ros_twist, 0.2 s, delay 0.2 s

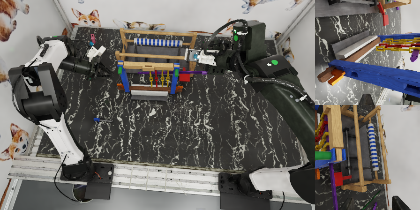R 383 -78 294, 59 56 -58, 73 -6 68, 42. L 375 254 141, 9 -85 -51, -14 -52 84, 0. Camera -33 35 801, 40 3 -92, 8 -100 1

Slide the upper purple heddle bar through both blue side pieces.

right_twist: {linear: {x: -0.006, y: -0.093, z: -0.045}, angular: {x: 0.10, y: 0.10, z: 0.20}}
right_gripper: {position: 0.043}
left_twist: {linear: {x: 0.001, y: 0.002, z: 0.002}, angular: {x: 0.00, y: -0.01, z: 0.01}}
left_gripper: {position: 0.000}
